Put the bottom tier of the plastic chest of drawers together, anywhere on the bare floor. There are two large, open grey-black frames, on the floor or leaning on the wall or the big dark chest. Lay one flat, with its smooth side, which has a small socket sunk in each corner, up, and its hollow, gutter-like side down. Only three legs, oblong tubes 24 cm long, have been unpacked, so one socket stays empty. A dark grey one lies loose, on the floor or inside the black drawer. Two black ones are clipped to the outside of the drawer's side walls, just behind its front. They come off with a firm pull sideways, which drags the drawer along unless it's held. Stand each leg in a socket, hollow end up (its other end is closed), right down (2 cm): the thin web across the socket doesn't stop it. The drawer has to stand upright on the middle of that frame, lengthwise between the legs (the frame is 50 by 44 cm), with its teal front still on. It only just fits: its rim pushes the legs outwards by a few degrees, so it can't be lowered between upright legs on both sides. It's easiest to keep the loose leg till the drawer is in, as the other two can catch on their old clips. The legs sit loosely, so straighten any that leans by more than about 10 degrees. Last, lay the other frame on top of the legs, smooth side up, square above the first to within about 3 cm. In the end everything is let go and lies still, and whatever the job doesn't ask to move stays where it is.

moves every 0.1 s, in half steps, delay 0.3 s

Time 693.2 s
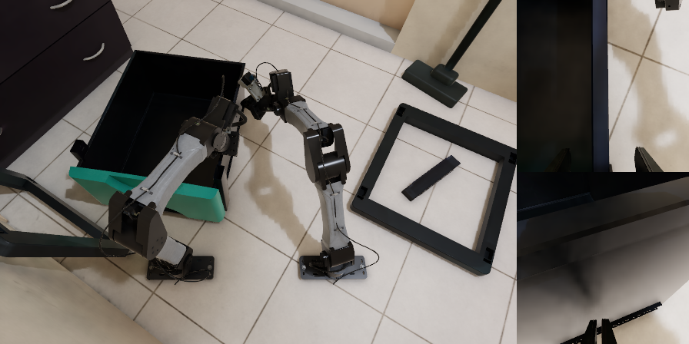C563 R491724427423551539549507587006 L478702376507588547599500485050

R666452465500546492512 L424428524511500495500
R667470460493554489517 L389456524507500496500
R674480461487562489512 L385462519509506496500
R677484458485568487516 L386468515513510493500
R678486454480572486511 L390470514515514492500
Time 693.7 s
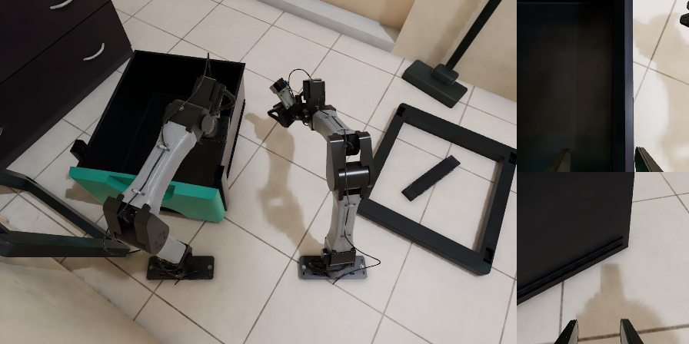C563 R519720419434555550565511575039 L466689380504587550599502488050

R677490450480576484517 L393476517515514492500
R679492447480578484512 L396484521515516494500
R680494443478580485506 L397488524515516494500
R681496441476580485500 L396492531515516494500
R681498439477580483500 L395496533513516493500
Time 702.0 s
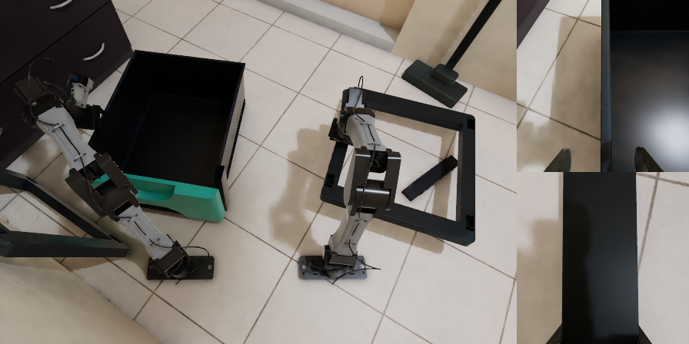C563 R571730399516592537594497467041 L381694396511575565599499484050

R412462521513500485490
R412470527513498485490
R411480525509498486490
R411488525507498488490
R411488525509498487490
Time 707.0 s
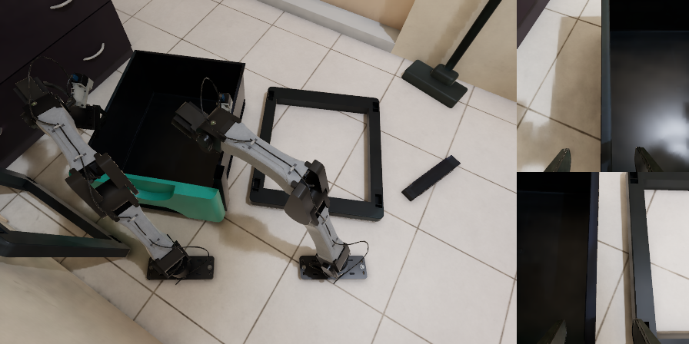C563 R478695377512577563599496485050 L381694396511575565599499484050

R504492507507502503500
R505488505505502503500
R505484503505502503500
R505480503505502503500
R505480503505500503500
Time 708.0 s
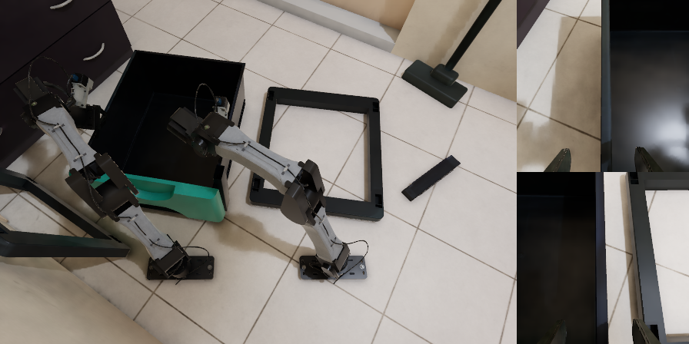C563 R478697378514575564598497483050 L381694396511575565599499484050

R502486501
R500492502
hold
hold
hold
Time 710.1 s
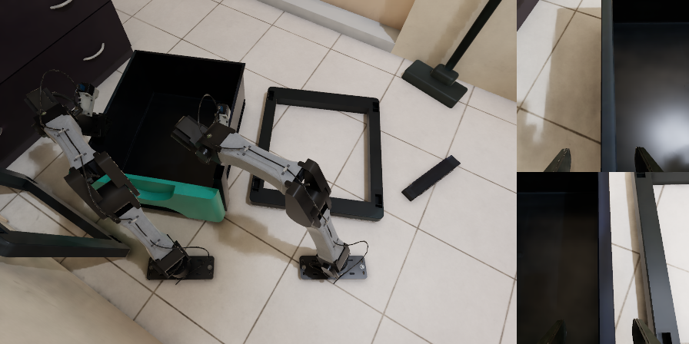C563 R477704378512574566599499483050 L381704397512574566599499483050

hold
hold
R502502500500500500460 L498500499500500500460
R502502500500500500460 L498500499498500500460
R500502500500500500471 L498500499500500500472
R500498500500500500489 L496500499499498502490
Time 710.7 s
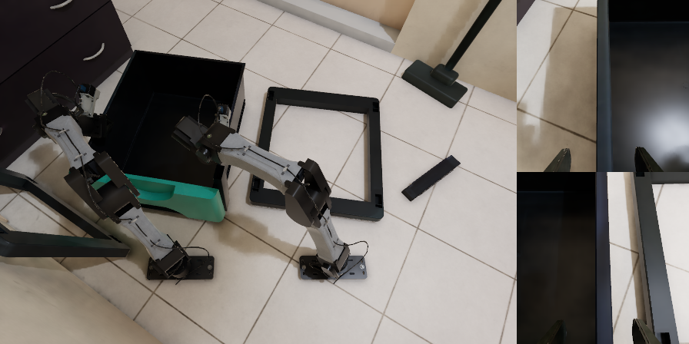C563 R478705378512574566599499483020 L382704397513574566598499482020

R500498500500500500491 L496502499499498502492
R500498500500500500491 L496502499499498502492
R500498500500500500491 L496500499499498502492
R502478500 L496480499
R502460500502500500491 L498460499500498502492
R500438502 L496440499503498503492
R499428504506500501491 L495424503507500503492
R495424512511500502491 L492414510512500505492
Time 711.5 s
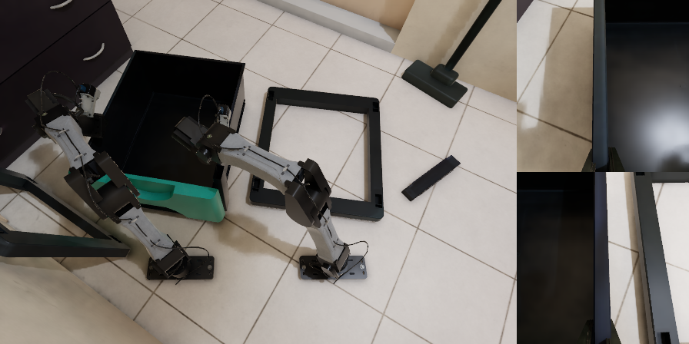C563 R478703377512576564599499483010 L383703396514575564598497483010

R494422516515500501491 L490406517514500507492
R495422515516502500491 L492408518515500505492
R499422515516502498491 L496410519515502503492
R513426513516502498491 L510416516515502503492
R525430510516502498491 L522422515515502503492
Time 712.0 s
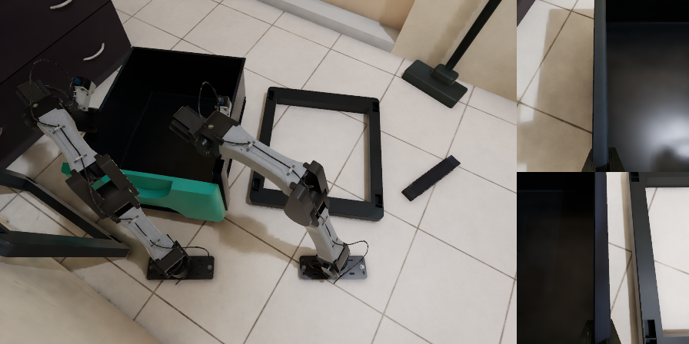C563 R479692376511577563599499484010 L383692394513576563599497483010

R545432506514502497491 L542428511515502501492
R564424503514502499491 L560422508513502501492
R585418502514502499491 L579416502515500501492
R600416499516502498491 L592408497515500503492
R611426500516500496491 L602420496515498501492
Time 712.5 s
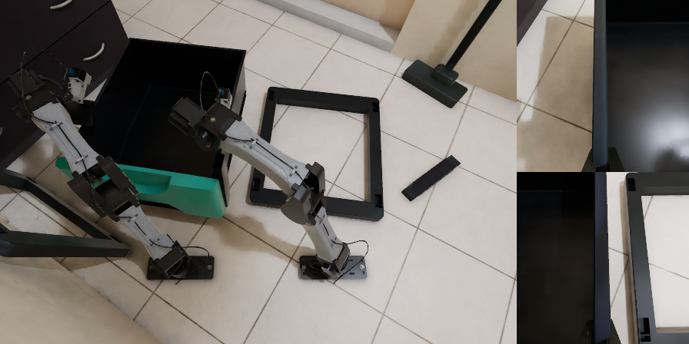C563 R483686376511577563599499484010 L387685394513576563599497483010

R614442504514500497491 L607438499513498501492
R621458506512500497491 L613458500510498500492
R626468509510500498491 L616466503508498500492
R627470509510498498491 L617468501509496502492
R627468509510498498491 L617468501510496500492
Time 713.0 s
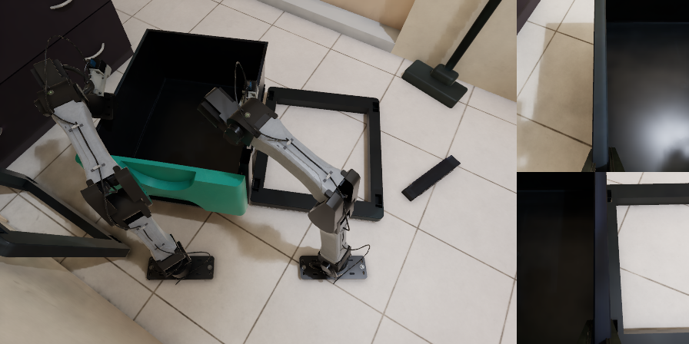C563 R501679375511576565599500484010 L406678393513575565599497483010

R627468507509498496491 L617470499510496500492
R623470508510498498491 L613468500509496502492
R621472508510498498491 L611468500509496502492
R619472509510498498491 L607470501509496502492
R618472511510496498491 L607472499509496502492
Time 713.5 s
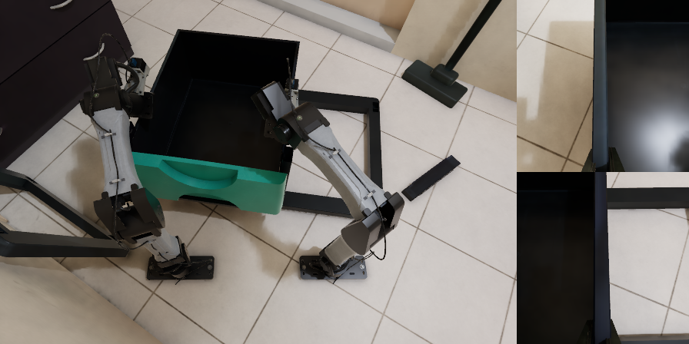C563 R527679376511576564599499484010 L432678393513576564599497483010

R616472512510496498491 L606472497509496502492
R614472512510494498491 L604470498511494502492
R612472512512494497491 L604468498511494504492
R612472514512496499491 L603468500511494504492
R613474516510496500491 L602470505511496504492
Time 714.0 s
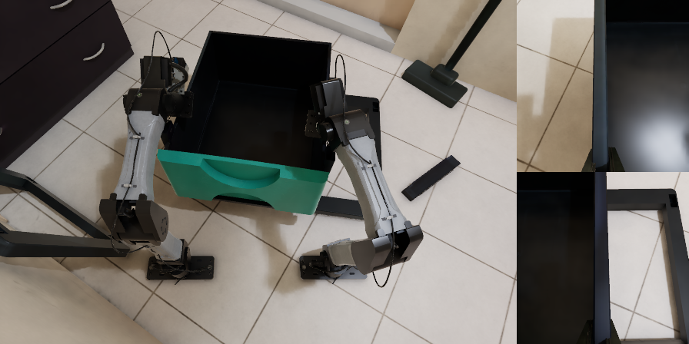C563 R552679376511577562599499484010 L457679393513577562599497484010

R613476518510496500491 L604470512511496504492
R612476521512496499491 L604468514511496504492
R606480524512494499491 L597470512512494505492
R601480525512494499491 L592472507512494505492
R598478524514494499491 L589474503511492504492
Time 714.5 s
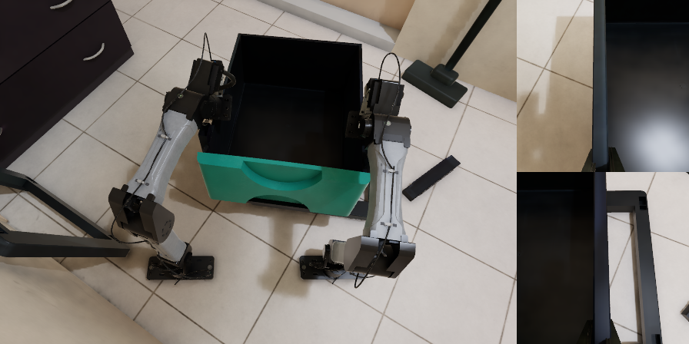C563 R577679375511578561599499484010 L481680392514577562599496483010

R598476522516494498491 L587474504513494503492
R597474520518494496491 L587476502515494503492
R597476518518494496491 L586480500515494503492
R596478516516494496491 L584482499513494503492
R594480517516494496491 L584484499513494503492
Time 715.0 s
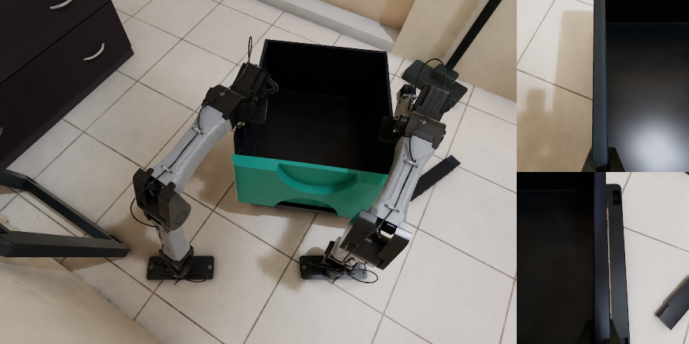C563 R598684373510580560599500484010 L502683391512579560599497483010

R589480518518494496491 L578486500515494501492
R582484517518494496491 L572490499515494503492
R573486520518494496491 L562490502515492503492
R569488521518494496491 L556496503513494503492
R557492522515494494491 L544500502513494501492
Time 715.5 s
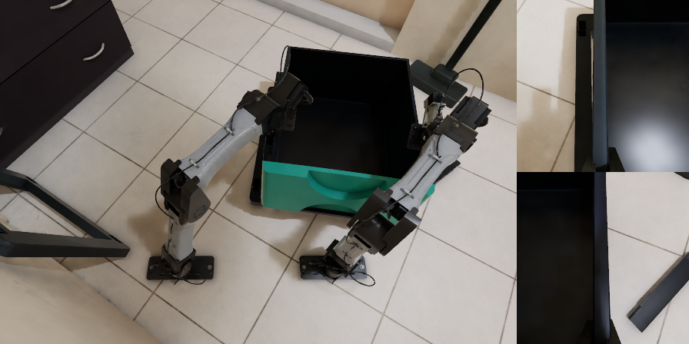C563 R617689371509580560599501484010 L522688388512579561599498483010

R548496521513494495491 L535506502511494502492
R540500519513496495491 L528512504509494502492
R533504519511496495491 L522516505509496502492
R526510516512496497491 L515520505507496503492
R522516515510496498491 L511524502507496503492
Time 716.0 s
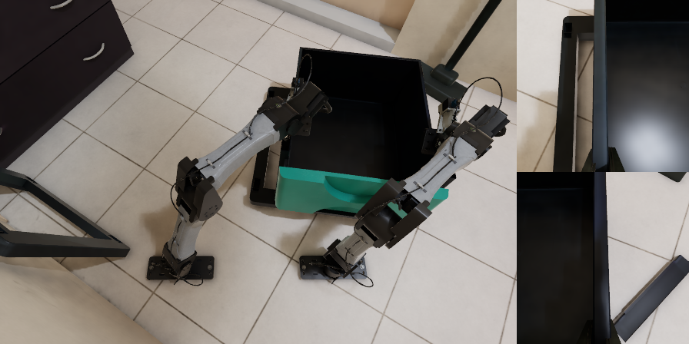C563 R624692371509578562599501485010 L529691387511577563599498484010

R515512513508496498491 L504518499505496505492
R511504512506496499491 L501512496503496503492
R509500510504496499491 L497508495501496504492
R509500510504496499491 L497508497501496504492
R509500510506496499491 L497508495501496504492
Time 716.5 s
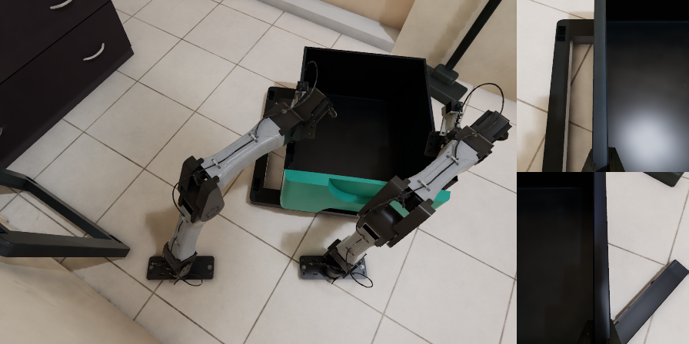C563 R627695372510576564599500484010 L532694388512575565599498484010

R509500510506496499491 L499508494501496504492
R507500511504496499491 L495508497501496504492
R506498509 L495506497
R506498509 L495506497
R506498509 L496506499
R506498507 L496506501
R505498505 L496506501
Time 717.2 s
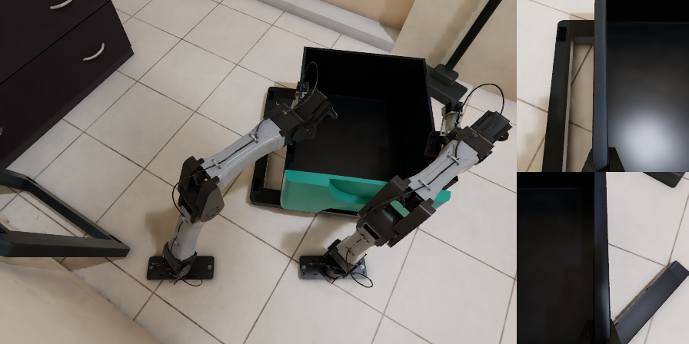C563 R628695372509575565599500486010 L532694388511574566599498485010

R503498503 L496506501
R505498503 L498506500
R505498503 L498506500
R503498503500500500540 L498504500499500502540
R505498503500500500540 L500504500499500502540
R496500499499502502527 L504502501500502500527
R489500498 L511500502
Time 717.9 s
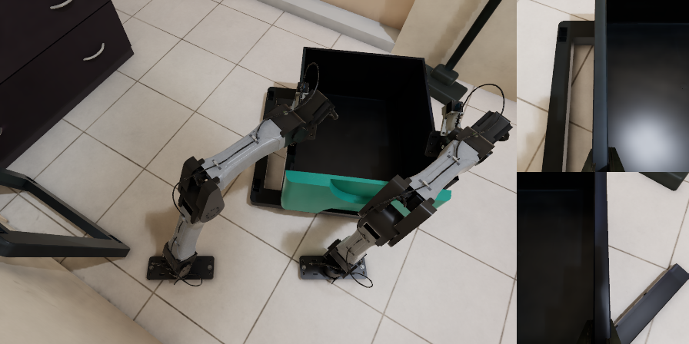C563 R629694373510574567599498487035 L531694387509574566599500487035

R487500499 L511500502
R489500498 L511500502
R489500498 L511500502
R493498497 L510500500
R496498499 L508500500
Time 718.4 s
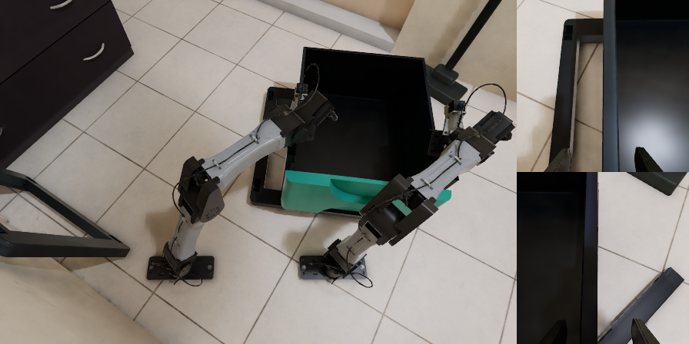C563 R630695373510574567599498487049 L530694387508574566599501487050

R496478499 L506482501
R496460499 L504464501
R501424504 L502440501
R503404505 L502426501
R525410500501518498512 L484432512503502493500
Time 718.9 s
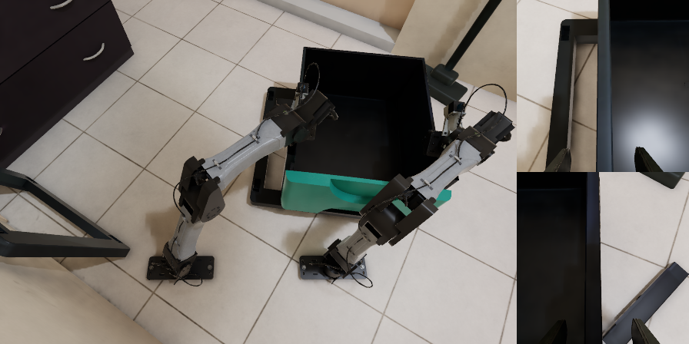C563 R629693372509575565599501485049 L531692387509575566599500486050

R546426493500538500512 L464448523502506489500
R559466482497556505510 L443482528498508490506
R570496473494568508505 L427494530499508486506
R572520466492574510500 L415510524498512484507
R578522467493578506500 L412522521498516482505
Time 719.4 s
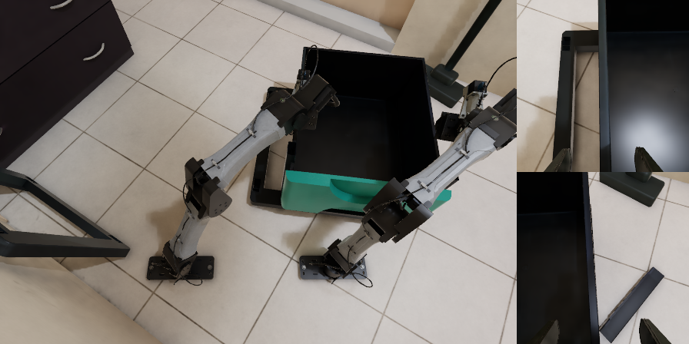C563 R633673370522574564595499469064 L527685392514574565599496484054

R575524468495574505500 L409544522496518484507
R566530468495568505500 L409562522492520485505
R556530474495556505500 L422580518487518491505
R545530481495546505500 L438590515485516495500
R538526487495534503500 L476600502479508507500
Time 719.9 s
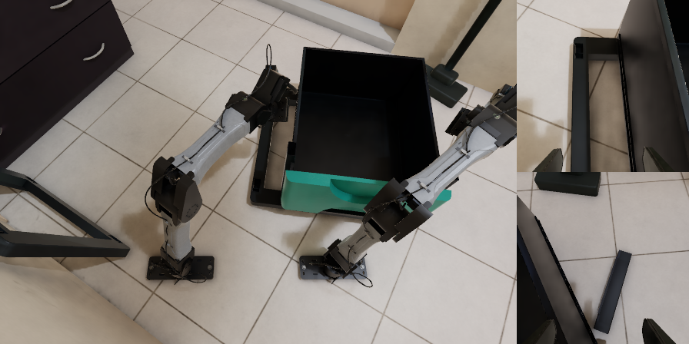C563 R644673364544576548573500432065 L508695402525573564597484481064

R531520493496526501500 L505608495476502518500
R522512497498518499500 L526626496472494529500
R517508502498510499500 L536632498471490536500
R512506505 L532600515486488526500
R510506508 L520572530495486515500
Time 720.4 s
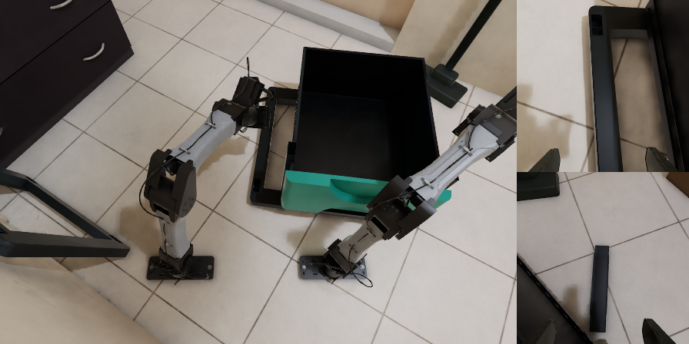C563 R648676361550578538559501419065 L503716403520583552597489480066

R508508508 L504548536502488508500
R508508508 L502534536505490503500
R508508508 L501524531506492501500
R505504505 L500516527504494499500
R505498503 L500506518504494499500
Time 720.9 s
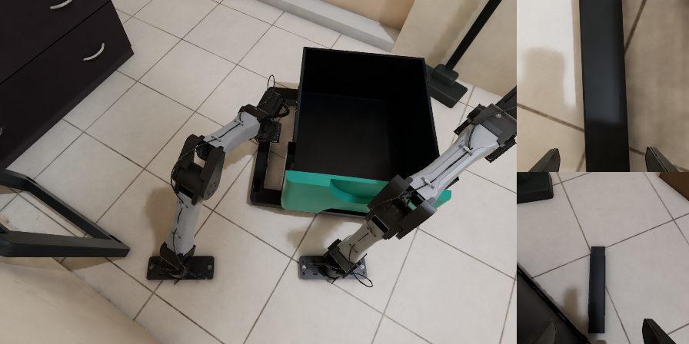C563 R649677361551578536558500418065 L509737406508590544599500483066

L497498515504494499500
L497492513504494499500
L496492511504494499500
L496492511504494499500
L496492511504494499500
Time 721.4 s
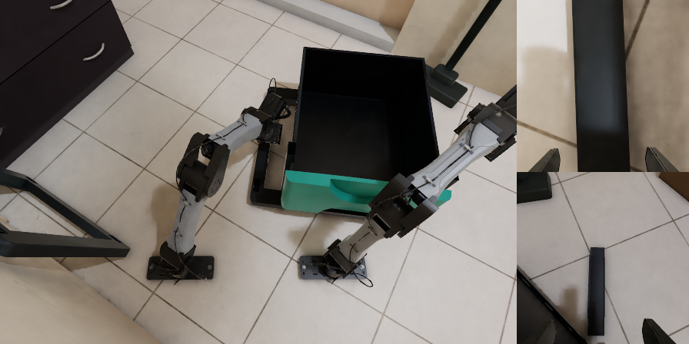C563 R650677361552578536557499418065 L510739407508589544599500483066

L496492511
L496496509
L495500505
L497502503
L496502501
hold
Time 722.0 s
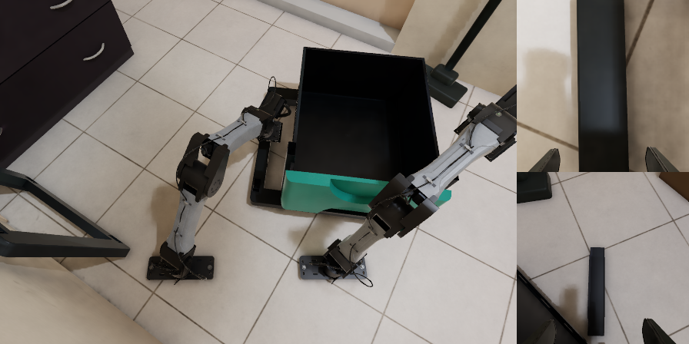C563 R650677361552578536557499418065 L510738409507589546599500485066

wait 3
L501512506
L501524512
L502536516
L500540518
L503536520
L505534519
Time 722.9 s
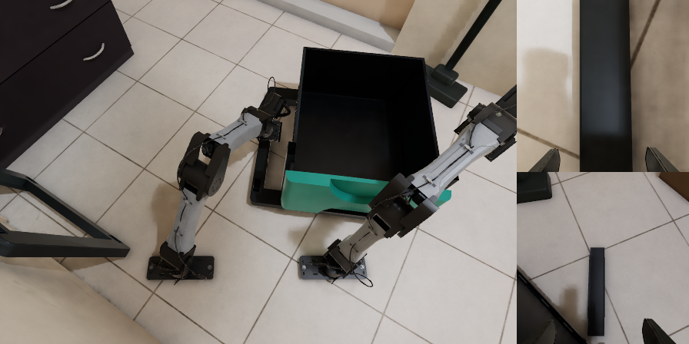C563 R650677362552578536557499418065 L509741411507588546599499487066

L505520511
L505510503
L504500501
L504498501
L504498501
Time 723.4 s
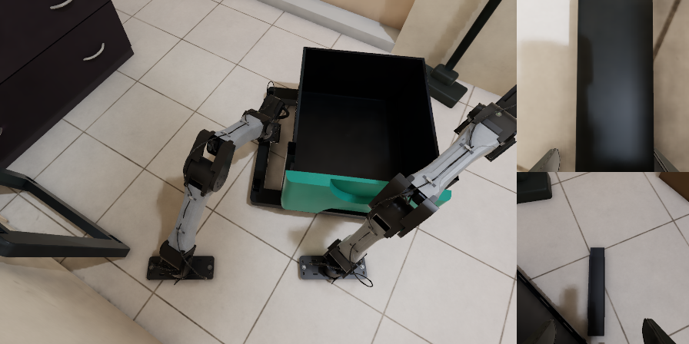C563 R650677362552578536557499418065 L509748414506589546599500488066

L504498501
L504498501
L504500499
hold
hold
hold
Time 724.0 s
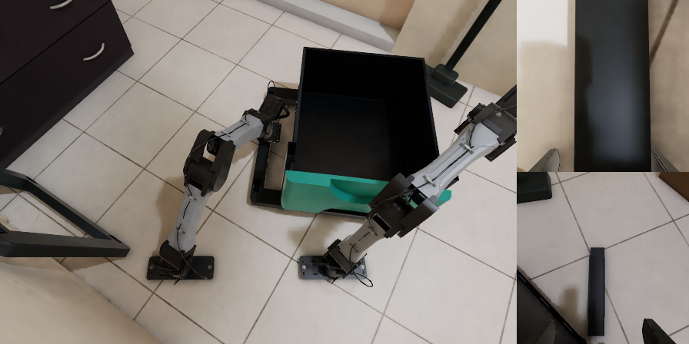C563 R650677362552578536557499418065 L509747414506588546599500486066

hold
L500502498500500500460
L500502498500500500460
L500502498500500500460
L496502499500498502461
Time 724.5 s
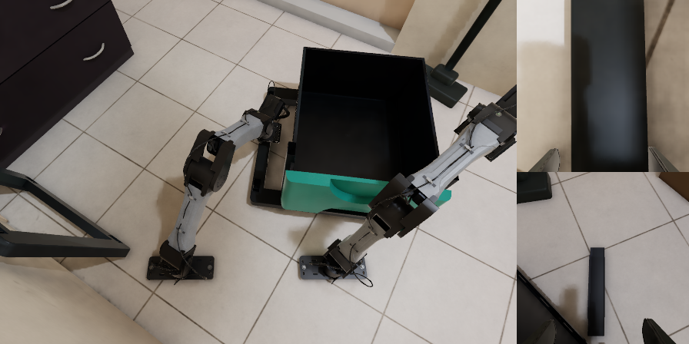C563 R650677362552578536557499418065 L510747414507588546599499486043

L498502499500498502460
L498502499500498502460
L487500499
L477500499
L456500498
L436500497
L408502495499500504490
L390502495497502505490
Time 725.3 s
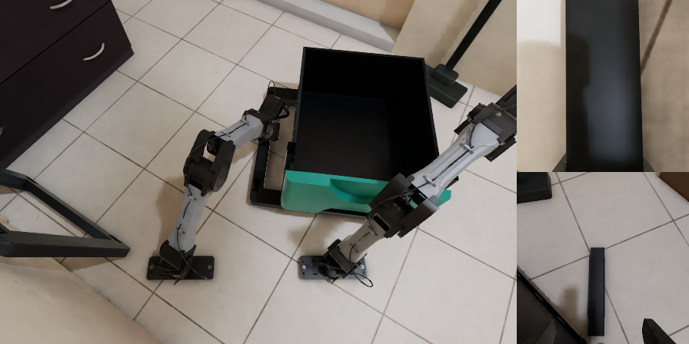C563 R650677362552578536557499418065 L510747414508588547599499486041

L375500493495502505490
L370500490495502505490
R493520496 L372500487495502503490
R486538493 L373500485495504503490
R467578483 L377500484495504503490
